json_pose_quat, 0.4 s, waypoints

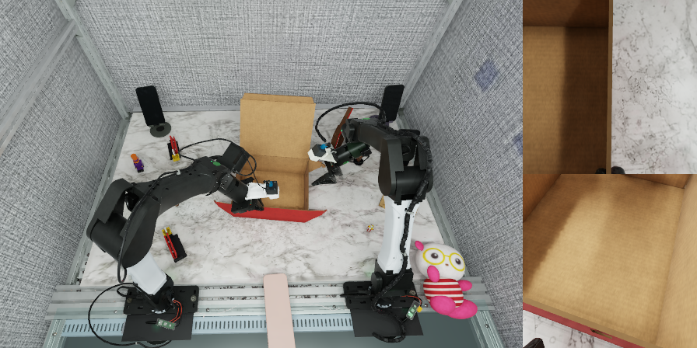R 378 -147 69, -14 81 -57, 98 20 5, 86. L 242 26 86, -8 -60 -80, -99 12 1, 2. Camera -144 30 856, 55 -1 -84, -2 -100 0
{"right": {"position": [0.378, -0.147, 0.069], "rotation": [0.344, -0.551, -0.695, -0.308], "gripper": 0.086}, "left": {"position": [0.242, 0.026, 0.086], "rotation": [0.241, 0.631, -0.707, 0.210], "gripper": 0.002}}

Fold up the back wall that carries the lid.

{"right": {"position": [0.361, -0.144, 0.072], "rotation": [0.363, -0.555, -0.689, -0.293]}, "left": {"position": [0.246, 0.027, 0.081], "rotation": [0.226, 0.647, -0.699, 0.208], "gripper": 0.000}}
